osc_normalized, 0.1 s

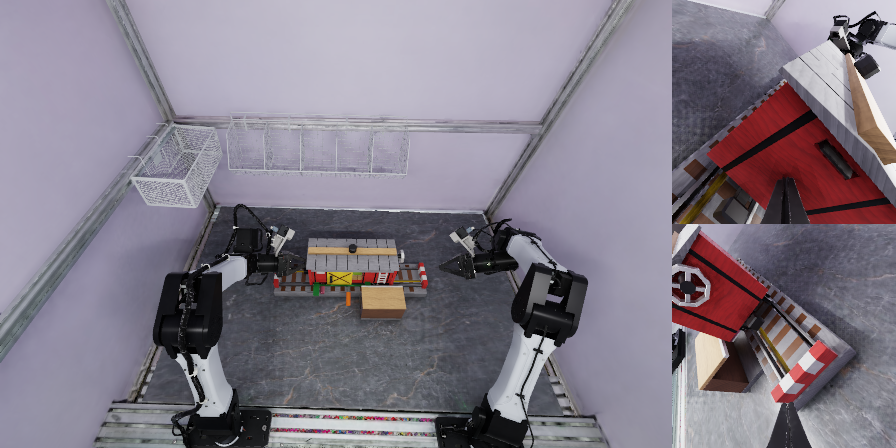R 415 -278 108, 13 86 -49, 64 -45 -62, 0. L 405 148 128, 21 -94 -27, -65 -33 68, 0. Camera -51 50 859, 64 1 -77, 3 -100 1

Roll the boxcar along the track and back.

[0.000, 0.000, 0.000, 0.000, 0.000, 0.000, 1.00, 0.001, -0.035, -0.001, -0.003, 0.006, -0.001, 1.00]
